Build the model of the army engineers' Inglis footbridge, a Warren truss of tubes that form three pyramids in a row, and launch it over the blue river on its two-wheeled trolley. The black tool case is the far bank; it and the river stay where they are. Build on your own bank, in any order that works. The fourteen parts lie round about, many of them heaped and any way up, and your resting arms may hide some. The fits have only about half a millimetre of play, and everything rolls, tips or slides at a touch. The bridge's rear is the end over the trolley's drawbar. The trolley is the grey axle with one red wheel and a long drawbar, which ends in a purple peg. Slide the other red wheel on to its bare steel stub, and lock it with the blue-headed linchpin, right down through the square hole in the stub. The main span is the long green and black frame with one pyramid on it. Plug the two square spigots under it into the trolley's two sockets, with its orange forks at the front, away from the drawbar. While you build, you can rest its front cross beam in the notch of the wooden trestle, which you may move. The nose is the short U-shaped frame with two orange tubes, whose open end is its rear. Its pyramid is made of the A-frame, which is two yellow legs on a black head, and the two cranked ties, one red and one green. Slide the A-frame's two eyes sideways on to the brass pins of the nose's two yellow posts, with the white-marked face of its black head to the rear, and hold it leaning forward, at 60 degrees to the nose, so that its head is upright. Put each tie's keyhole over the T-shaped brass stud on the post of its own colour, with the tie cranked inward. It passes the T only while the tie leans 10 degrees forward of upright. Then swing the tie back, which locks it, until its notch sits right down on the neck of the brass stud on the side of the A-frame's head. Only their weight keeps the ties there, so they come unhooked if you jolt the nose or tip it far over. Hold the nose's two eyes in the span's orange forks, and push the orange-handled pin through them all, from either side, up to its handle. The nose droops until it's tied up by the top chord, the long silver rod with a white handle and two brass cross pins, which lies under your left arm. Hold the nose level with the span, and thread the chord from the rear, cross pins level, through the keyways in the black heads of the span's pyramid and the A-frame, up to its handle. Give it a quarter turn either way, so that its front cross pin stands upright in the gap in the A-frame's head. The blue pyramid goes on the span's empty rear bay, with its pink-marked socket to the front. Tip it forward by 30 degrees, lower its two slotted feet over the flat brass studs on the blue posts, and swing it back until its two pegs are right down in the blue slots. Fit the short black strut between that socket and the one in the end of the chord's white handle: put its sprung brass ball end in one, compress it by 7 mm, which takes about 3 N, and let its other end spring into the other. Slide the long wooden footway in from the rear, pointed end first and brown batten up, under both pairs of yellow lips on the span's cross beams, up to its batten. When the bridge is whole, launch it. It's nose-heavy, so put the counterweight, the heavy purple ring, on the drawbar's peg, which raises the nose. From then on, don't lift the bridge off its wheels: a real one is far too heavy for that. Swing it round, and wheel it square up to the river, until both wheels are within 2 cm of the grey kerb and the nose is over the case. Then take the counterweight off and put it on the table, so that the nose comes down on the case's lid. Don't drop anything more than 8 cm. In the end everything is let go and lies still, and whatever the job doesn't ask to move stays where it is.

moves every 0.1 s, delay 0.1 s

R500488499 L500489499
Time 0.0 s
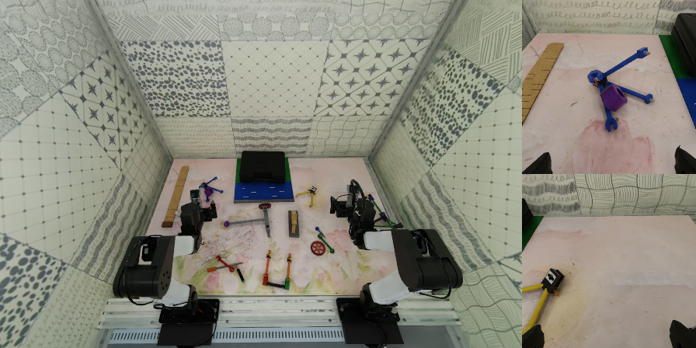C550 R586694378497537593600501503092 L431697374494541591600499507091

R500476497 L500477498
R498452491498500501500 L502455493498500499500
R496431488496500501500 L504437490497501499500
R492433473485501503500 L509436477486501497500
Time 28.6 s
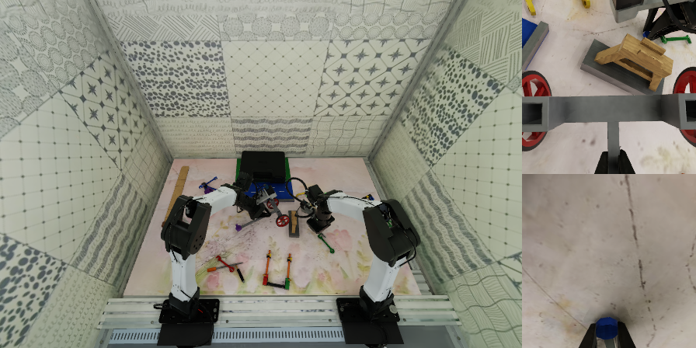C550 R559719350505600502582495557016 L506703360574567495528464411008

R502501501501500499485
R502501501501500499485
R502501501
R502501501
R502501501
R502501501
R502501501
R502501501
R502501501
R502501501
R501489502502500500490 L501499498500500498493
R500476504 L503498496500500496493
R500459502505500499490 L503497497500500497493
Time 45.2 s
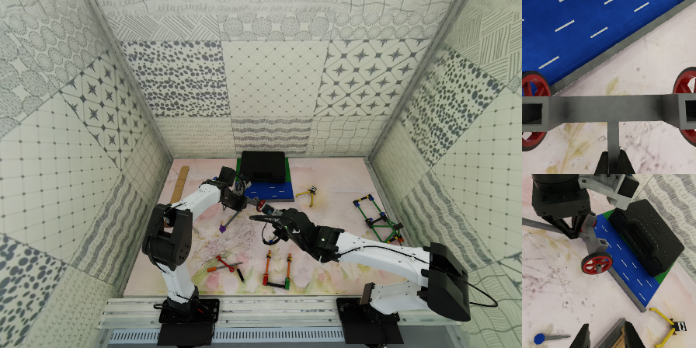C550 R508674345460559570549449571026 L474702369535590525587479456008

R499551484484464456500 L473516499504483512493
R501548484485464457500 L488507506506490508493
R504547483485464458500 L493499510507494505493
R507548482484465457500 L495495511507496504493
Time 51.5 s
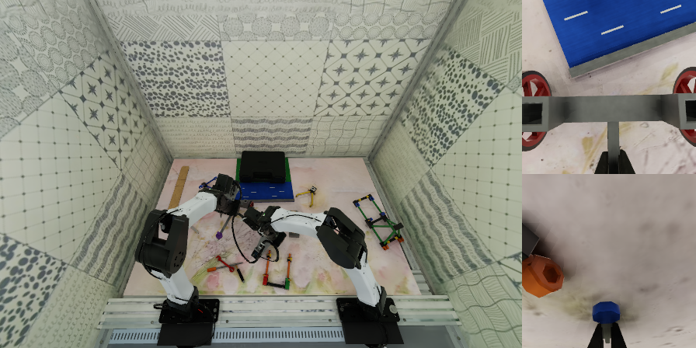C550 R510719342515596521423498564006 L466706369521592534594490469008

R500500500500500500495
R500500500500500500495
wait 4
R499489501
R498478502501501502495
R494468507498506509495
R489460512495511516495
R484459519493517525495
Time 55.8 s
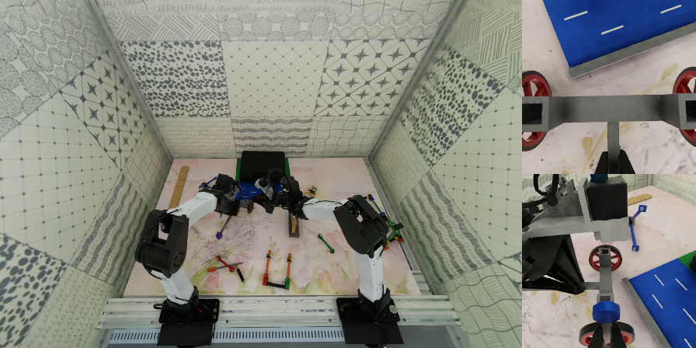C550 R486691374411536527533513593006 L466706369521592533594490469008

R500497501
R500497501
R501498501
R501498501
hold
R499502500501499500495
R497504499
R497505499
R497508498
R498511499
R499515499
R499518498
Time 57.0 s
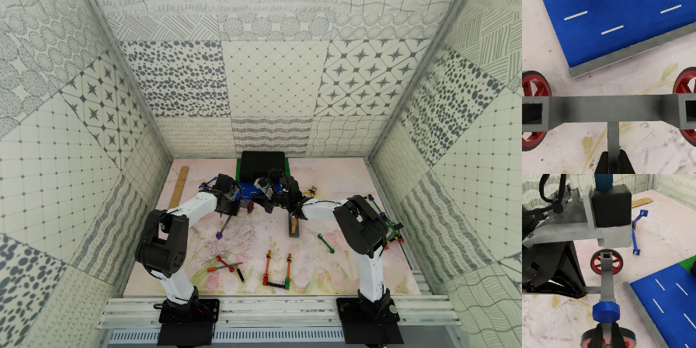C550 R485690374410534527533512594006 L466706369521592533594490469008

R500520498
R500522497
R501523497498499498495
R502522497498499498495
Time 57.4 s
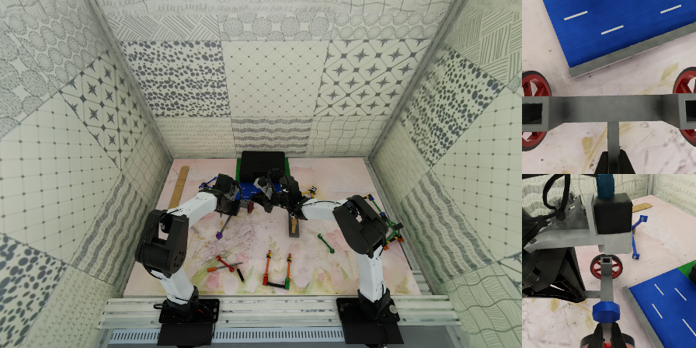C550 R485689374409533527532511594006 L466706369521592533594490469008

R502522497498499498495
R502522496497499497495
R502521496497499497495
R502515496498499498495
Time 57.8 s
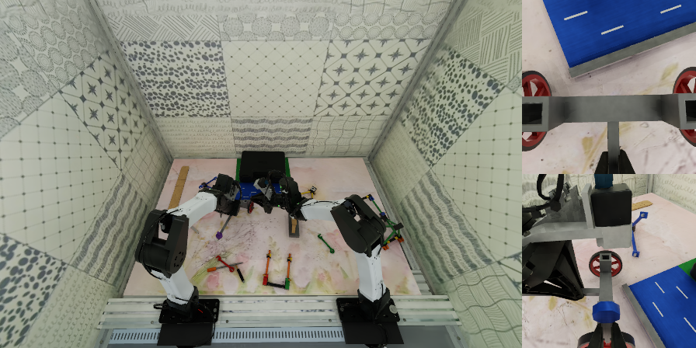C550 R485693374410534527532512594006 L466706369521592533594490469008

R501507498
hold
R500498500
R500498500
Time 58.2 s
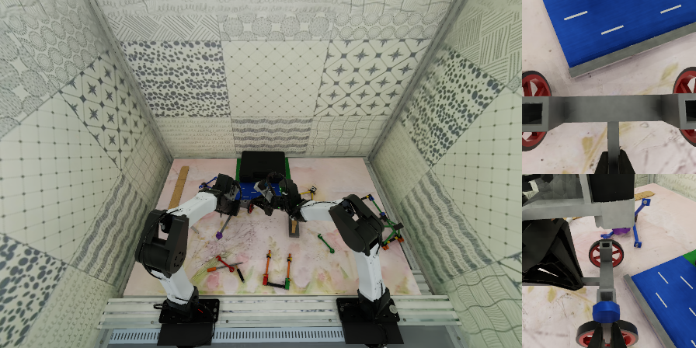C550 R485695373410535526532512594006 L466706369521592533594490469008

R500498500
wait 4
R500502501
R500505501
R500506501
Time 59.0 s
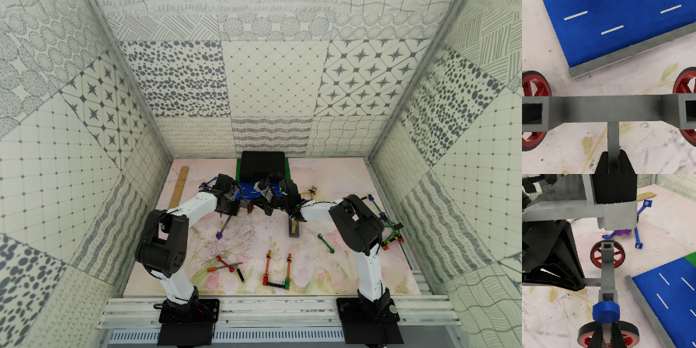C550 R485695373410535526531512594006 L466706369521592533594490469008

R500506501
R501505500
R501504500
R501503500
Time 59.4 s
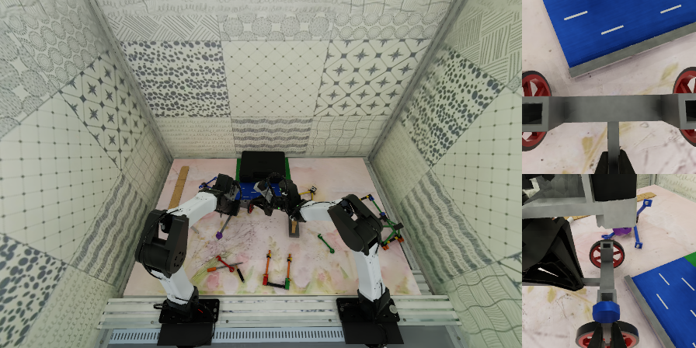C550 R485696373410534526531512594006 L466706369521592533594490469008

R501504500
R501504500
R501504500
R501502500
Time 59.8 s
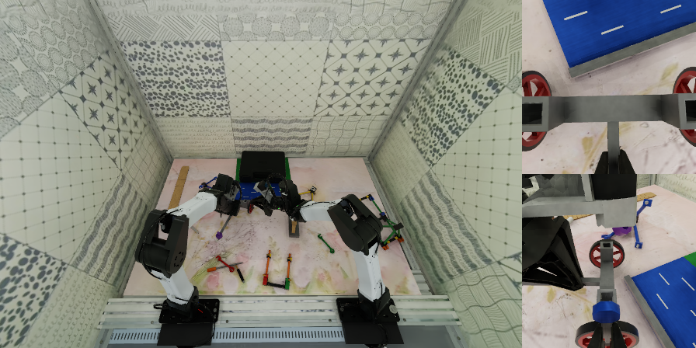C550 R485697373410535526531512594006 L466706369521592533594490469008

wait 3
R500501500499501501495
R500503500
R500504500
R501505501
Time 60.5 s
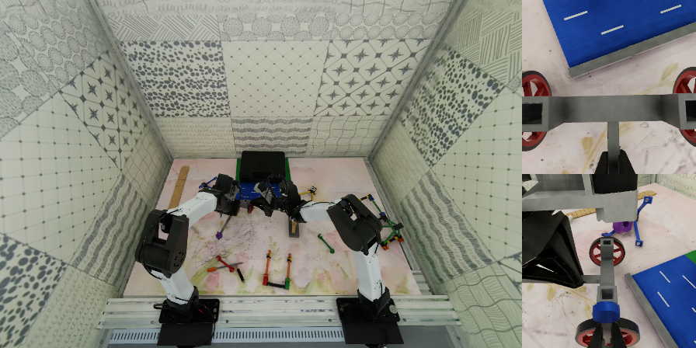C550 R485697373410535526531512594006 L466706369521592533594490469008

R501506500
R501507500
R500508500
R500509499
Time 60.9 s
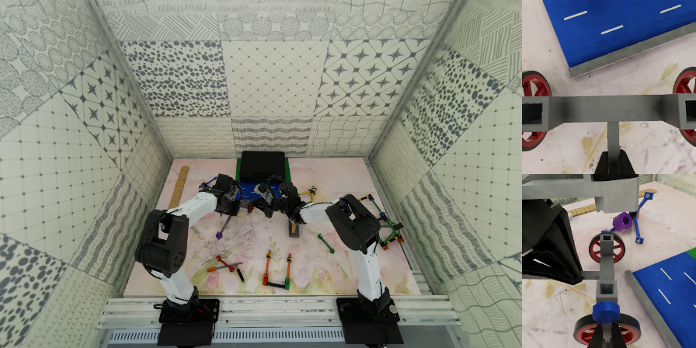C550 R486700373410534526531512594006 L466706369521592533594490469008

R500507500
R500506500
R500507500
R500507500
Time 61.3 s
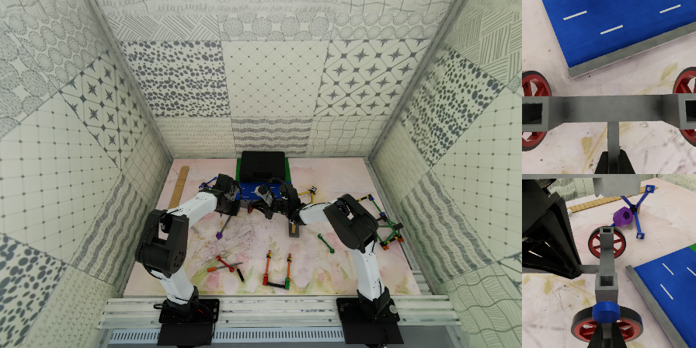C550 R486702372410534526531512594006 L466706369521592533594490469008

R500505500
R500505500
R500505500
R500505500
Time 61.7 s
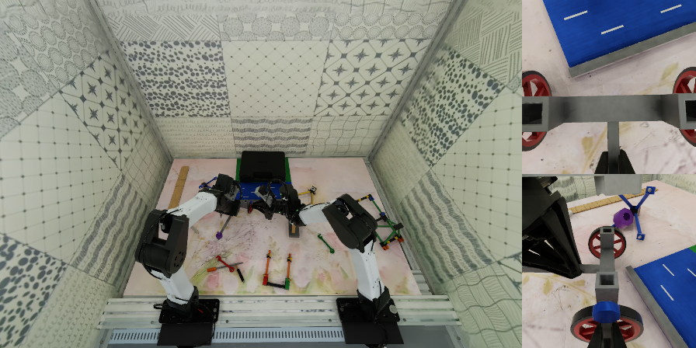C550 R486702372409533526531511594006 L466706369521592533594490469008

R500505500
R500505500
R501505500
R501504500
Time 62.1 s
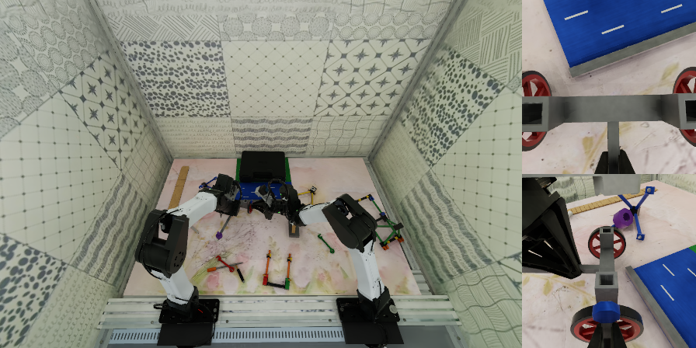C550 R485702372409533526531512594006 L466706369521592533594490469008

R501504500
R501504500
R500504499
R500504499
R501503499
R501503500
R501503500
R501503500
R501503500
R501503500
R501503500
R501502500
R501502500
R501502500
R501502500
R500500500
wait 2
L501498501
L501498501
R500500500500500500514 L501498501
R500500500500500500510 L501498501
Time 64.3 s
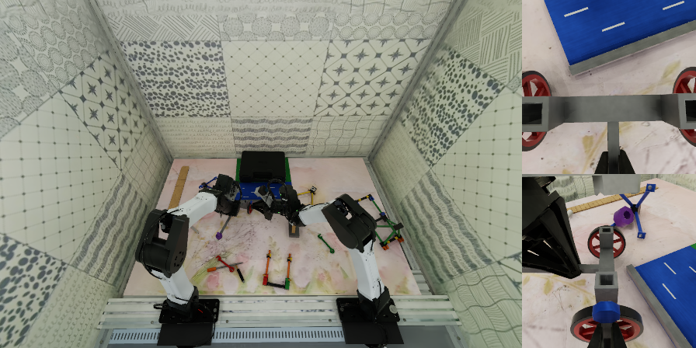C550 R485703372409534526532513594008 L466707368520592533595490469008

R500499500500500500508 L500498501
R497491500503498503500 L498498501
R496487501504498504500 L498499501
R496486501504498505500 L498499501
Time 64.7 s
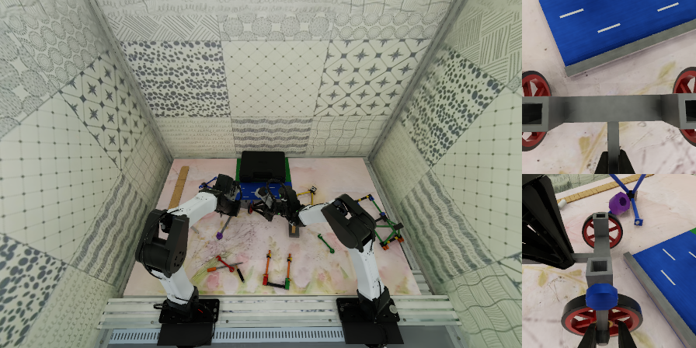C550 R486706372411538527534515593017 L467706368522592533594489468008

R496487501504498505500 L497499501
R496488501504498504500 L497499501
R498491500503498503500 L498499501
R499494500 L498499501
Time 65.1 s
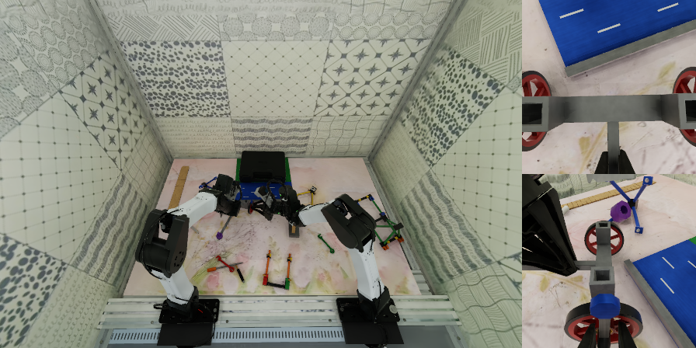C550 R486704372410534527533513594017 L467706368522592533594489468008

R499496500 L498499501
L498499501
hold
hold
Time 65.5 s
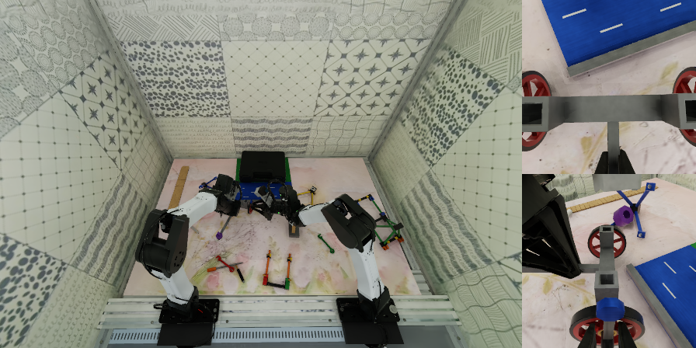C550 R485703372409533526531513594017 L466706368521592533594490469008

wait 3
R509493503501502500500
R518487506502504501500
R532486497498507497500
R543483490495511493500
R557477482491516486500 L509487499501508498493
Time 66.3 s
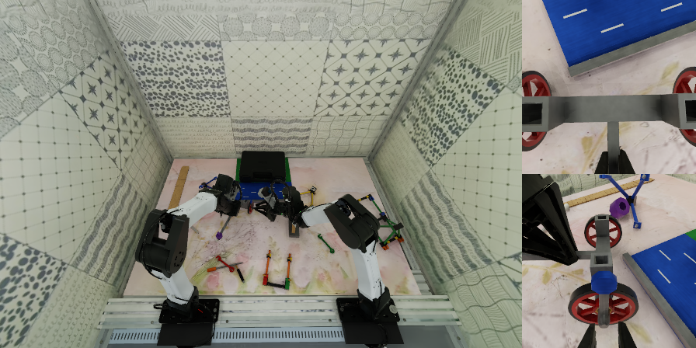C550 R493703370412537529536515592017 L466706369521592533594490469008

R566478477486520479500 L517475498503516496493
R577483473483523475500 L526471493505526495493
R586493471481524473500 L534474487506534495493
R591504467482523478500 L541484481506541494493
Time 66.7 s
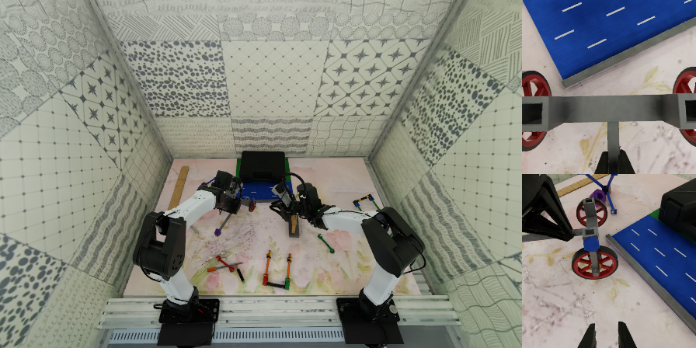C550 R512689364425553541555515582017 L471698369529589535587490452008

R591511463485522484500 L545493478505546494493
R581512464488519489500 L547497479506548493493
R567506468492516493500 L549498481507549493493
R546501478495512495500 L551505480506550492493
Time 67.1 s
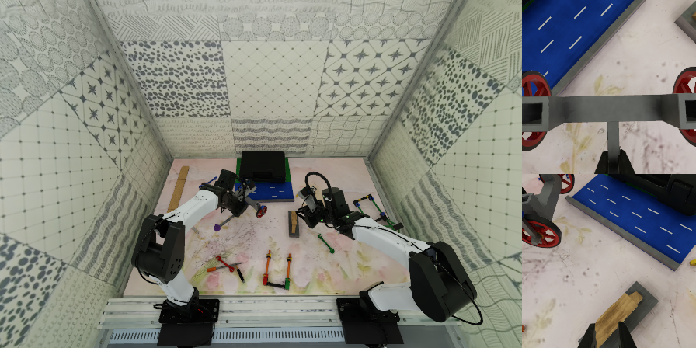C550 R538688355441564549573515567017 L483694365545585527559494420008

R533503483495509496500 L551511478505550493493
R519506488495505497500 L546524477504549493493
R511509491496503497500 L542532476504547493493
R507508493497502497500 L529535480501536493493
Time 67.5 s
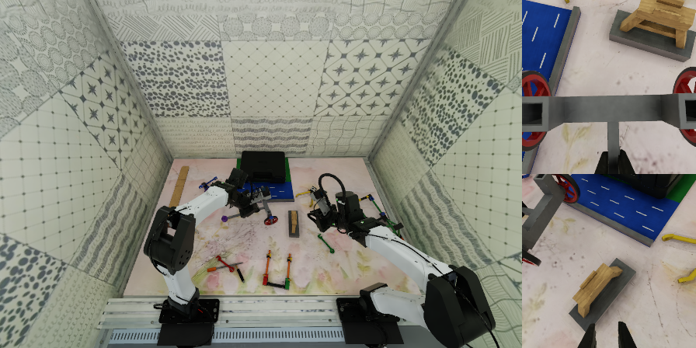C550 R545687352445566552577516562017 L496698361557582510517500401008

R505505494498501498500 L519533483499525494493
R505503496 L512524488498514495493
R504503496 L510519492498509495493
R504503497 L508515491496506495493
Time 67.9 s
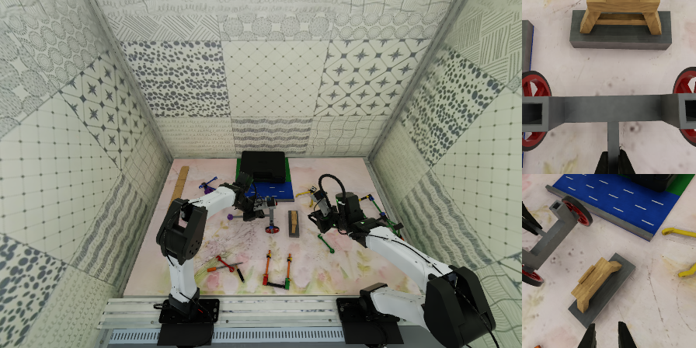C550 R546688351446567551577516561017 L499705360559581503500504400008

R503503498 L507516489494505496493
R502502499 L506515487493504497493
L505515486493503497493
L505514486492503497493
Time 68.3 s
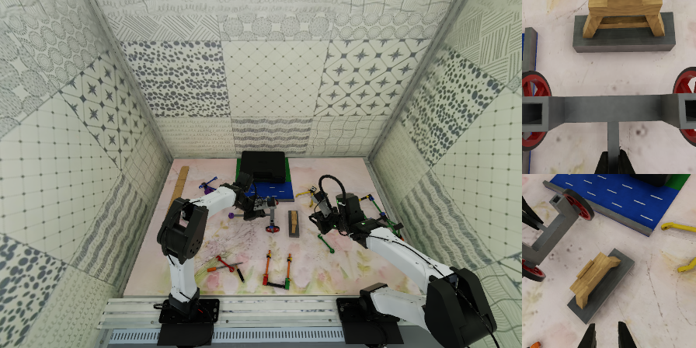C550 R546689351447568551578516560017 L500705361560580503498506400008

L504515486492503497493
L504513487492503498493
L502509489494502499493
L501503493497501499493
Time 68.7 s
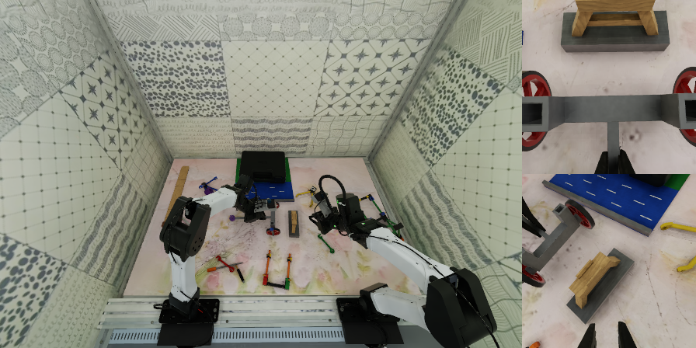C550 R546689351447568551578515561017 L501709358561579498496500400008

L500499495
L499499498
L500498500
L499498500
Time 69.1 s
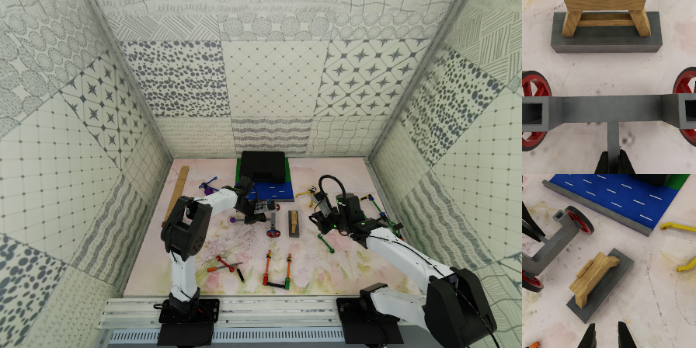C550 R546689351447568551578515561017 L501709357562579496496498400008

L500498501
L500498501
L500498501
L500498501
L500498501
L500498501
L500498502
L500498501
L500498502
L500498501
L500498502
L500498502
L500501503
L500504504502500501493
L500505504
L500508505503501502493
L499510506503501502493
L499511507503501502493
L499511506503501502493
L499511506
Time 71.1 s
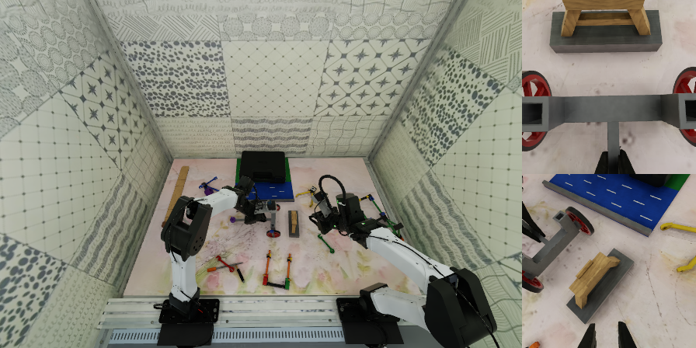C550 R546689351447568551578515561017 L501709357561579496495499400008

L499511505
L499511504
L499511504
L499511504
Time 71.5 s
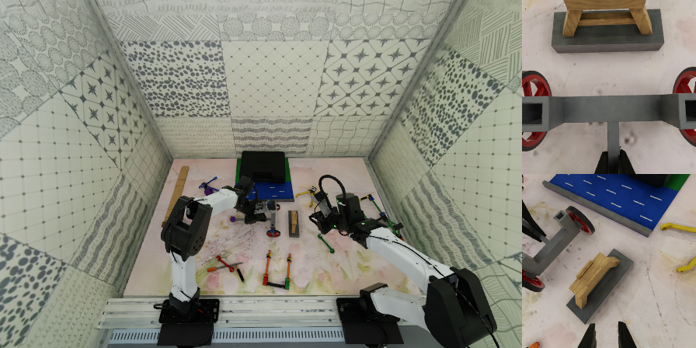C550 R546689351447568551578515561017 L501709358561579497495501400008

L499510503
L499508502
L500503501
hold
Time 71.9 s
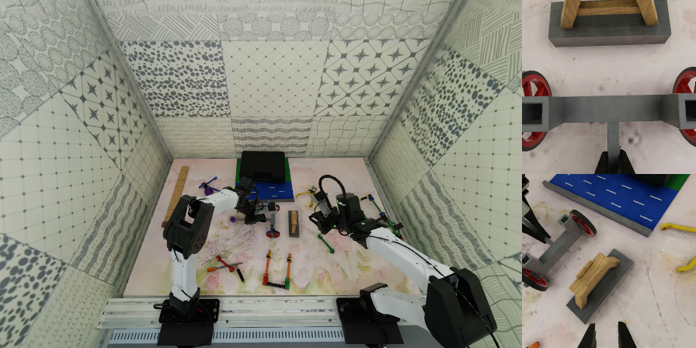C550 R546689351447568551578515561017 L501712358560580497494501400008

hold
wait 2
L500500500500500500514
L500500500500500500512
L500500500499500500510
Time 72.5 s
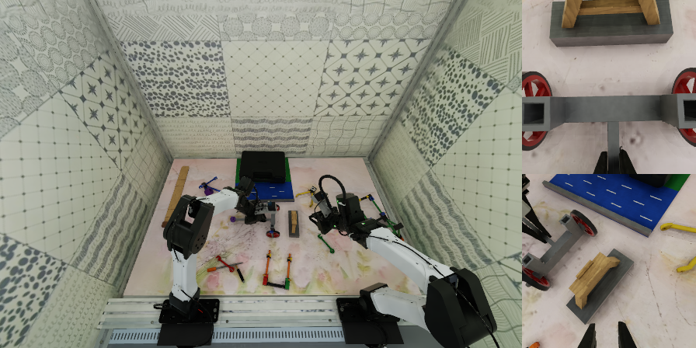C550 R546689351447568551578515561017 L501712359560580498494502400019

hold
hold
L499501498
L499502497
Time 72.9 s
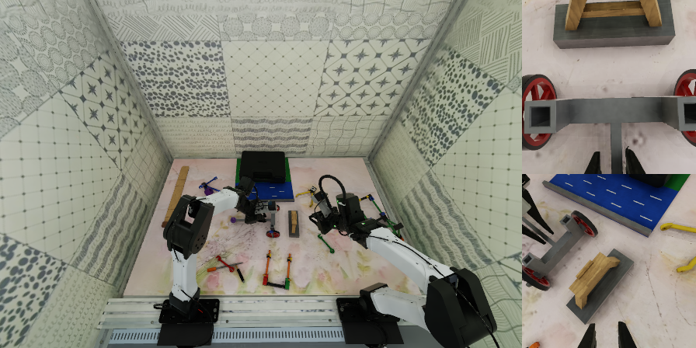C550 R546689351447568551578515561017 L501712359560580498494502400019

L499502497
L499502498
L499501498
hold
hold
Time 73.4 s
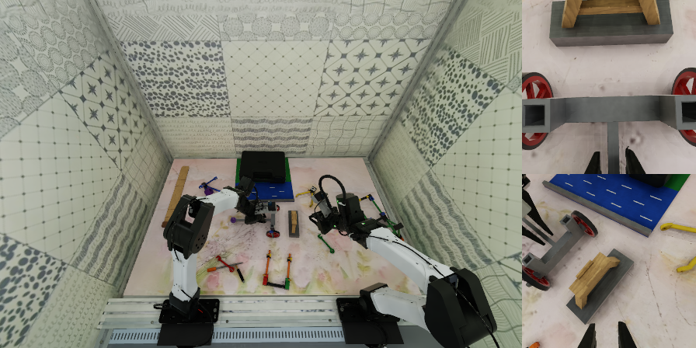C550 R546689351447568551578515561017 L501712359560580497494501400019

hold
hold
R507503497495500495500
R513506493491500490500
R522515481481501481505
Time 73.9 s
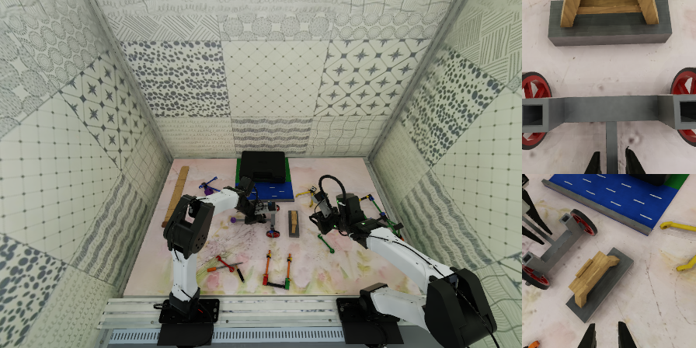C550 R548690350449570549578515560017 L501712358560580497494500400019

R527522472473501474505
R533530465466502468508
R537534460461502465505
R538534456460502464507
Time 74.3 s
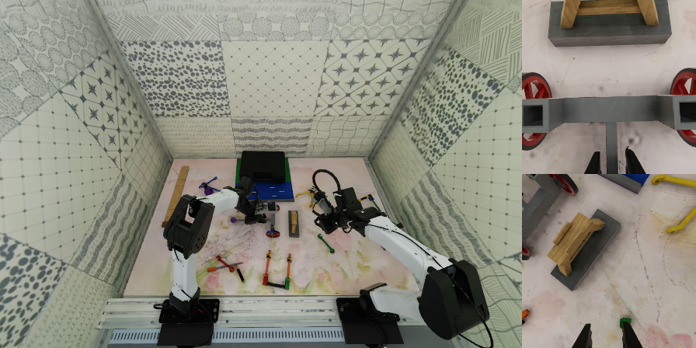C550 R555695345469590530583510555025 L501712358560580497494500400019

R540532455461501464505
R537529458468501469505
R533526463474500474500
R525519472483500483500
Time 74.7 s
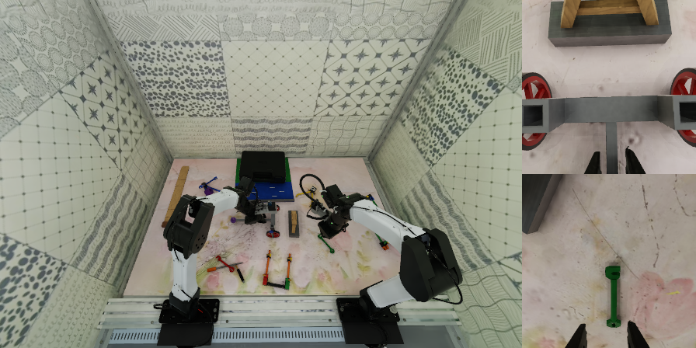C550 R564705336496600500585503552031 L501712358560580497494500400019

R518514482489501489500
R512508486493501493500
R510506487493501494500
R507505488494500495500
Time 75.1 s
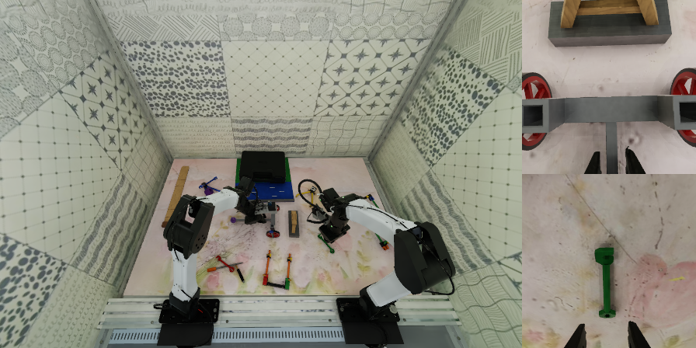C550 R566707334501600496585501552031 L501712358560580497494500400019

R507504489494500495500
R506504489494500495500
R507504490494500495500
R506503490495501496500
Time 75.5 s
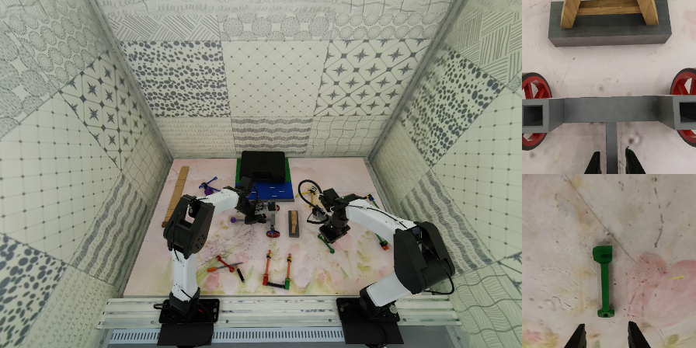C550 R566708334503600494586501552031 L501712358560580497494500400019

R505501492496501497500
R503500495498500498500
R501500497
hold
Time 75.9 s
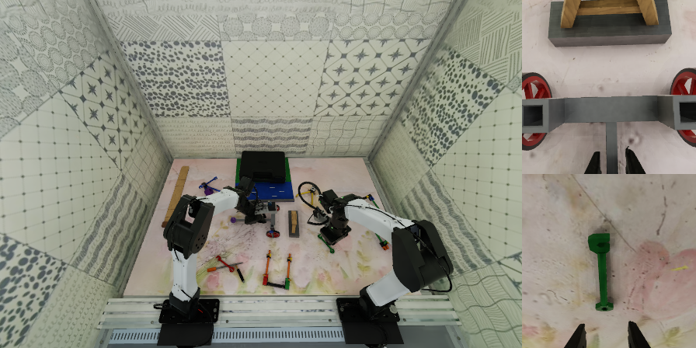C550 R568708332505599491586500551031 L501712358560580497494500400019

hold
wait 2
R498508498499499500500
R497515497
R497516498
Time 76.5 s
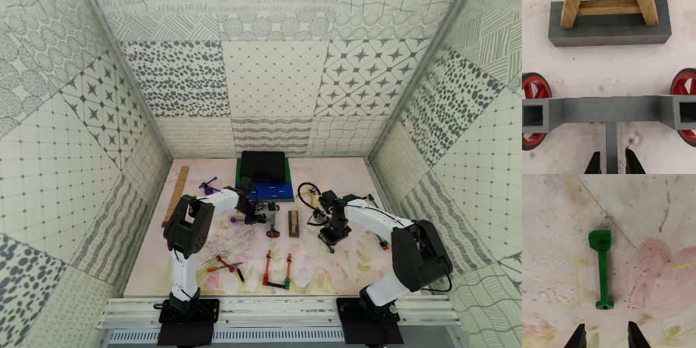C550 R568710331506599489586500552031 L501712358560580497494500400019

R497515501
R497512505502500501500
R497512505
R497509505
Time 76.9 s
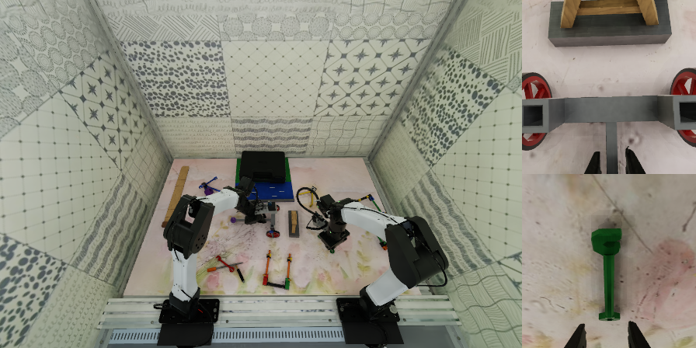C550 R568714329507599487585500552031 L501712358560580497494500400019

R497508505
R498508505
R498509504
R499510503
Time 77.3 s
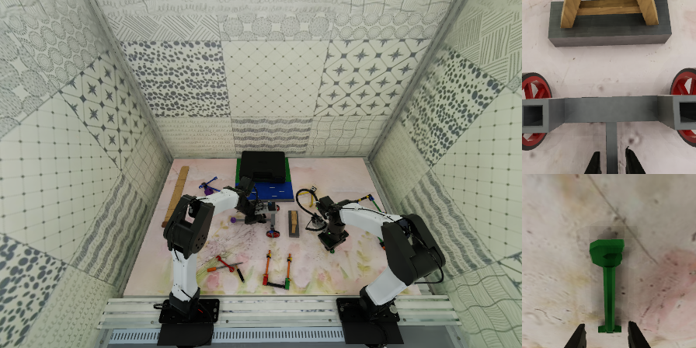C550 R568717329507599488585500552031 L501712358560580497494500400019

R498507505
R498504505
R498501505
R498500504
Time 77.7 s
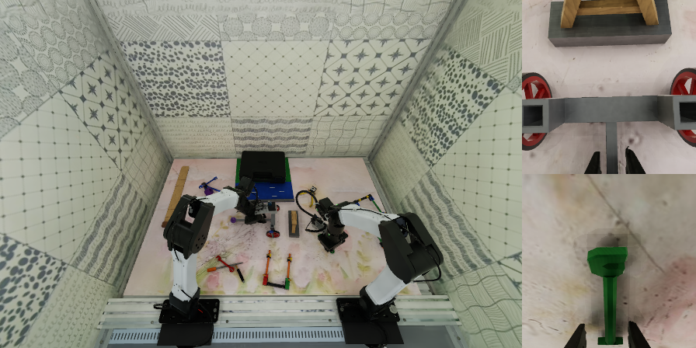C550 R568718329507599488585500552031 L501712358560580497494500400019

R498500504
R498500504
R499500503
R499500502
